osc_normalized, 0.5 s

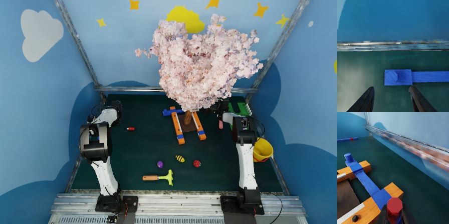R 618 -160 54, 49 85 -21, 86 -50 -1, 17. L 372 467 84, 0 71 -71, 100 1 1, 46. Camera -126 62 870, 64 0 -77, 1 -100 1

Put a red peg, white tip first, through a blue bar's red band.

[-0.002, 0.005, -0.002, 0.003, -0.005, 0.002, 1.00, 0.000, 0.000, 0.000, 0.000, 0.000, 0.000, -0.04]
